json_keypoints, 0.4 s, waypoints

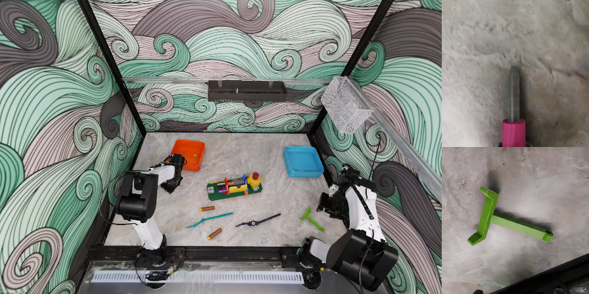R 152 -390 125, 0 0 -100, -49 -87 0, 50. L 321 321 15, 17 32 -93, 88 -48 -1, 13. Camera -135 54 887, 65 0 -76, 1 -100 1
{"right": {"points": [151.1, -389.7, 245.1, 168.6, -359.8, 125.0, 134.6, -420.5, 125.1]}, "left": {"points": [301.4, 282.2, 126.6, 336.0, 313.0, 14.6, 306.8, 329.1, 15.0]}}

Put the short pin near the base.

{"right": {"points": [151.3, -389.7, 245.1, 168.9, -359.4, 125.1, 134.5, -420.6, 125.1]}, "left": {"points": [304.6, 276.7, 121.9, 336.1, 312.4, 11.3, 318.7, 322.2, 11.3]}}
